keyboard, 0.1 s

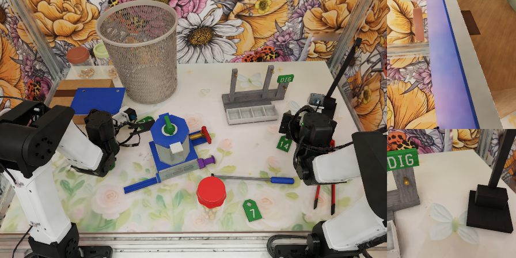R 320 610 497, 30 30 91, 95 -5 -30, 95. L -341 632 544, -48 19 86, 7 98 -18, 19. Camera 721, -3 80 60, 100 3 0

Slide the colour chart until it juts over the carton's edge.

L> r4 i1 j1 x16
